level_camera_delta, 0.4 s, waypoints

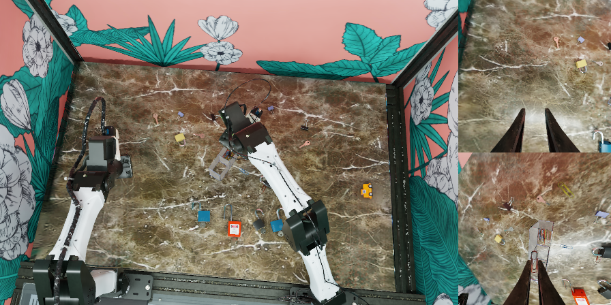R 16 1100 376, -17 95 27, 82 29 -50, 9. L -318 1099 318, 1 88 48, 100 -5 7, 29. Camera 1226, 0 95 30, 100 0 0

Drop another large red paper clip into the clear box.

R500500500500500500522 L500500500500500500501
